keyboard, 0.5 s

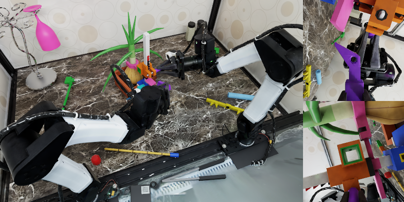R 33 545 595, -98 12 -14, 15 97 -19, 13. L 51 541 491, 41 21 89, -17 -94 30, 19. Camera 730, 0 78 62, 100 0 0

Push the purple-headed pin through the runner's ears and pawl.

R> x13 L> a5 f3 w7 x19
